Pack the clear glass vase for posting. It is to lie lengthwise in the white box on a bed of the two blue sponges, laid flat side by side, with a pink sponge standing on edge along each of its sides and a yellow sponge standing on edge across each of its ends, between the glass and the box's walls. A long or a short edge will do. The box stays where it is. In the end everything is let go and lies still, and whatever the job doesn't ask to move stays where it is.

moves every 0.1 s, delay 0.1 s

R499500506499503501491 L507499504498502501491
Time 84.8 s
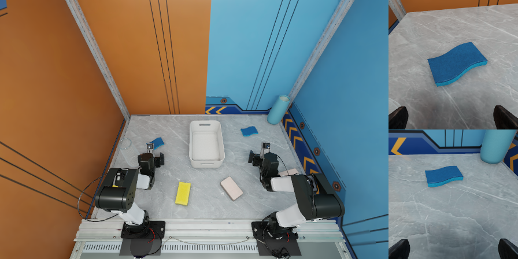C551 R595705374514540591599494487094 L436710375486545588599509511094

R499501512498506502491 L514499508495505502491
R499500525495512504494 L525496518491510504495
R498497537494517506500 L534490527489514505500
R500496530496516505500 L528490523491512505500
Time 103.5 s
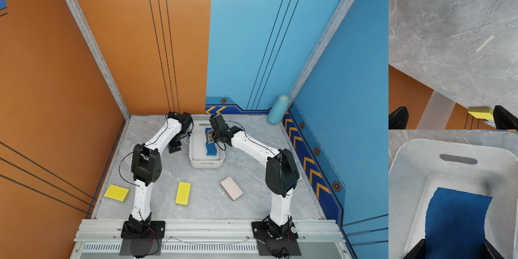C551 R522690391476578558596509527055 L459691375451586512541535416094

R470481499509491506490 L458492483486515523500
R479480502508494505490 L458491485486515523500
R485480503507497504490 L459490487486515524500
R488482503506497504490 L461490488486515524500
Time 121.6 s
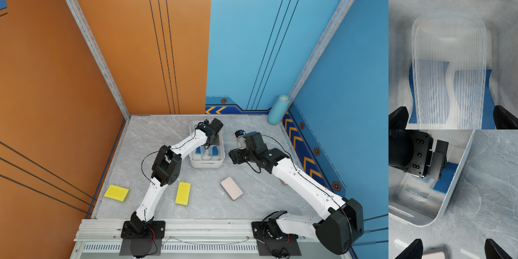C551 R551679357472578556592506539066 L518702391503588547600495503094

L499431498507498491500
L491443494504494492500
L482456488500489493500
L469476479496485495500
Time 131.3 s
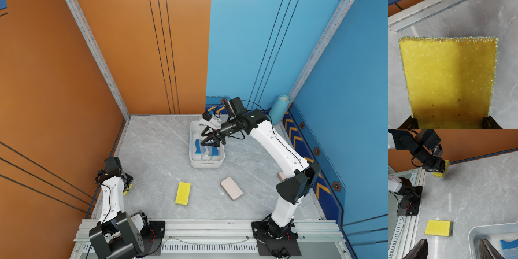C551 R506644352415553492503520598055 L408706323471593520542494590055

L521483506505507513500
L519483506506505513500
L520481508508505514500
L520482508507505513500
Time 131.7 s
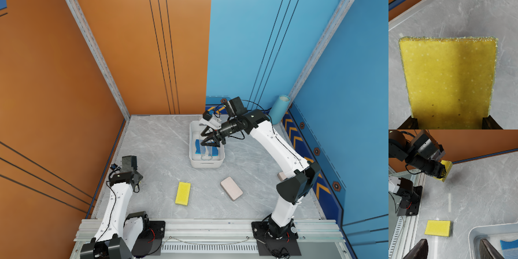C551 R506644352415553492503520598055 L418702327464588531557495582055

L521480509510505514500
L520478510511505515500
L518479510511505513500
L519476511513505513500
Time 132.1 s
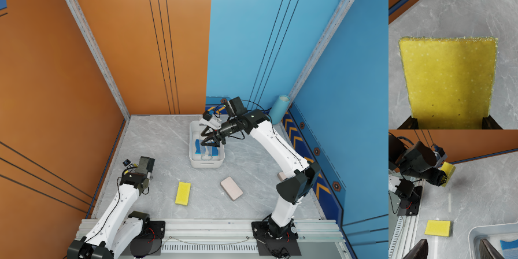C551 R506644352415553492503520598055 L428699330461582541568497573055

L520473513514506514500
L518474512513506512500
L520472515515507512500
L523467517517508512500
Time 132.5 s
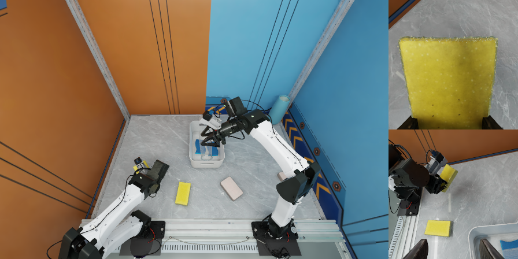C551 R506644352415553492503520598055 L438695333459574554579499562055

L520468516516507510500
L524466518518508509500
L526464519520510510500
L535461519521514512500
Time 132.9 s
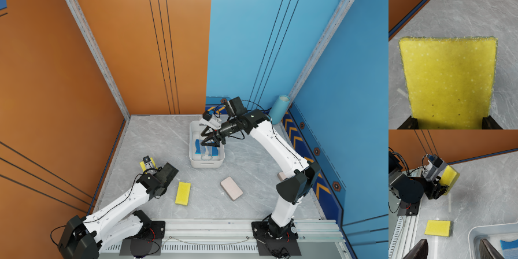C551 R506644352415553492503520598055 L444693336458566563585503553055

L537459520522516512500
L536458519522516513500
L536457519523516512500
L536460516522517513500
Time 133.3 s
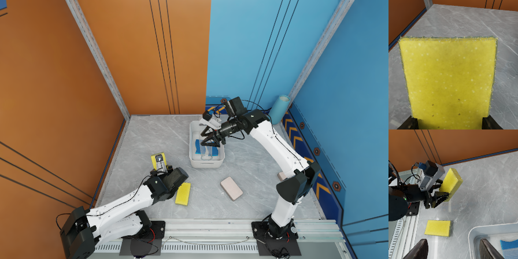C551 R506644352415553492503520598055 L456686340466552579593506536055

L535463515521517514500
L536462514521517514500
L538458514522517512500
L540456513522518511500
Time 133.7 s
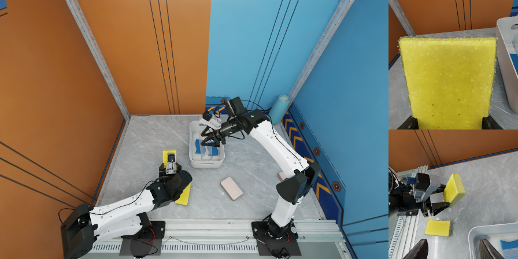C551 R506644352415553492503520598055 L468681344479535591597516516055

L538457512521517509500
L531462509517513506500
L529465507515512503500
L526467505513511501500
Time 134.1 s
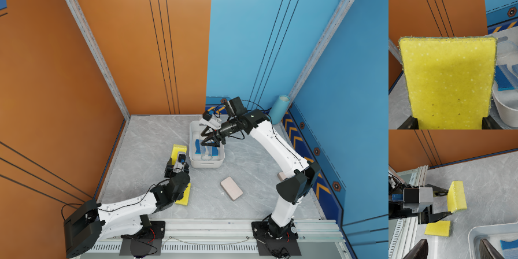C551 R506644352415553492503520598055 L478674348493518598596529501055

L524472504511511501500
L521475503510510500500
L518477502509509499500
L514480501507507498500
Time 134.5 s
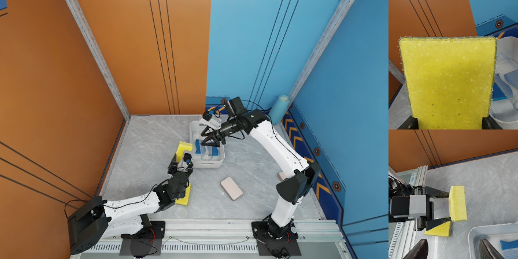C551 R506644352415553492503520598055 L484670350501510599594535495055

L512481500507506498500
L512482501506505497500
L512483501506505498500
L513483501506506498500
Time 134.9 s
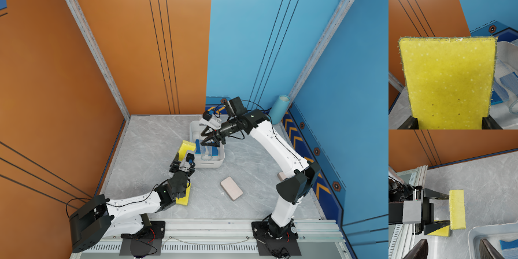C551 R506644352415553492503520598055 L487668350506507600592538492055

L510482500506505496500
L508482500506504495500
L506484499505502494500
L504485499504502494500
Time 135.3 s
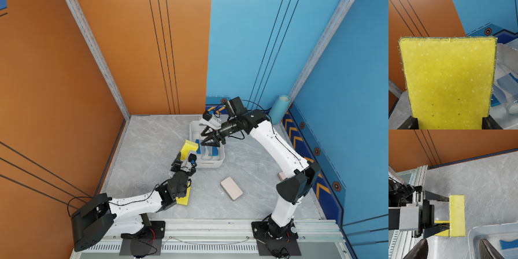C551 R506644352415553492503520598055 L489667350509506599591540489055

L503486499504501494500
L502486499503501494500
L503487499503501495500
L502490500502501496500
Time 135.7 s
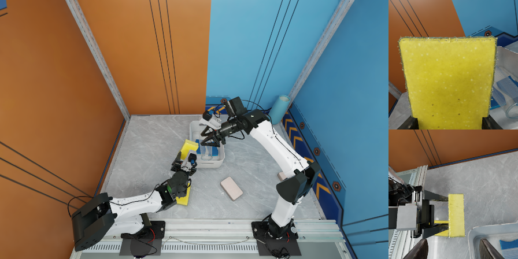C551 R506644352415553492503520598055 L490667350510504599592539489055

L501490500502501497500
L501492500
L501494500
L501496500
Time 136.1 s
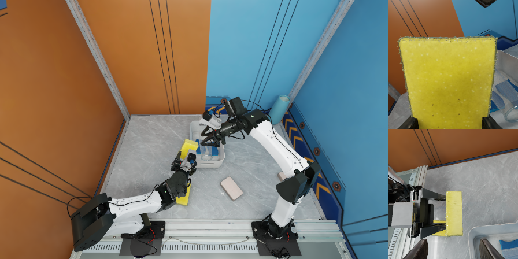C551 R506644352415553492503520598055 L490665350511502599592537489055

L501498501
L501498501
hold
hold
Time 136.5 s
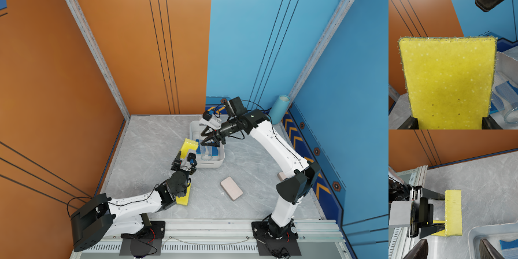C551 R506644352415553492503520598055 L490664350511502599593536489055

hold
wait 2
R495503499
R491505498501501500500
R483511497502502499500
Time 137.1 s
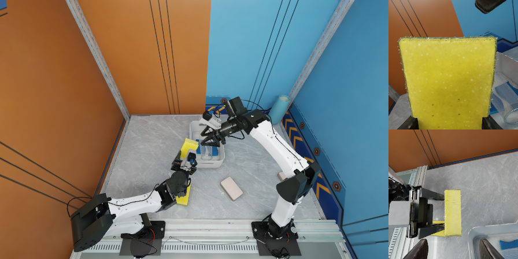C551 R506644353415553493503519598055 L490664350511502599593536489055

R476517495502502499500
R475516495
R478511498502502500500
R484505500502503501500
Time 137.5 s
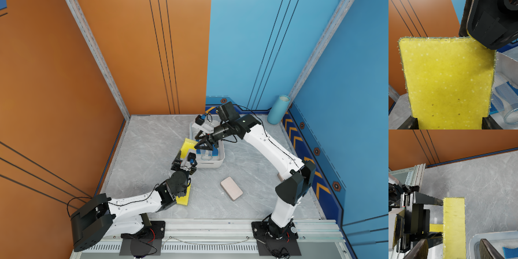C551 R499649351416554493503518598055 L490664350511502599593536489055

R489506501
R494508500
R497506500
R499505499
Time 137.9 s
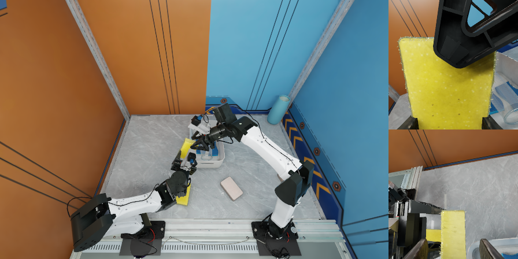C551 R495650352416553496505516599055 L490664350511502599593536489055

R499505498
R500506497
R500506497
R500505497
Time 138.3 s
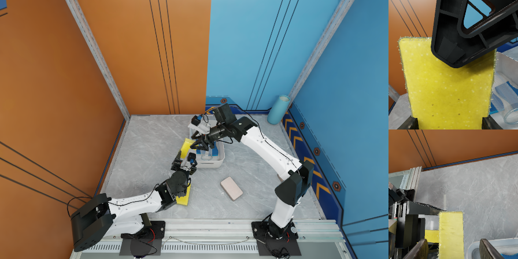C551 R495651352416553496506516599055 L490664350511502599593536489055

R500500497
R500498498500500500460
R500497498501500500460
R501497499501500500475
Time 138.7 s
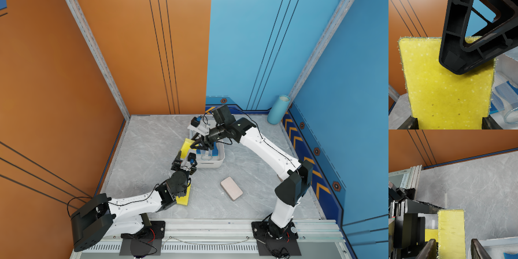C551 R495652352416554496506517598037 L490664350511502599593536489055

R501497500
R501497500 L500499500500500500538
R502498500 L500499500500500500538
R501497500 L500498494500500500522
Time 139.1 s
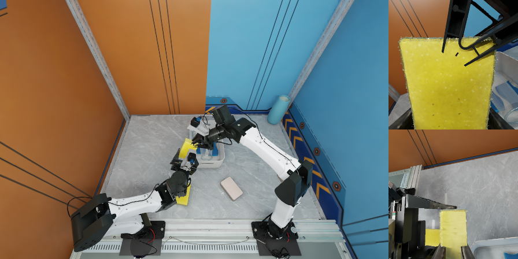C551 R495652351416554496506517598014 L490664350511502599593536489070

R501497499 L499498488
R501497499 L497496475500500502500
R501497499 L494494465500500504500
R508499502501499498500 L489498463500502512500
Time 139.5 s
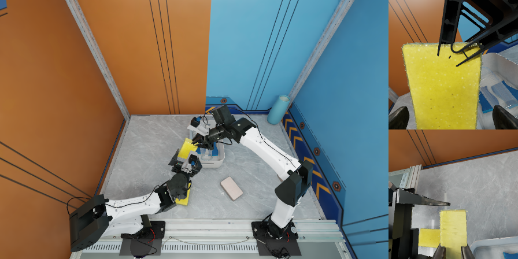C551 R495652352416554496506517598014 L492662346514501599592536486092

R515502504503498494500 L485506467499503520500
R528507509505496488500 L483516474499504527500
R538510515507496483500 L486522478498505530500
R536517515505496482500 L490525484498504527500
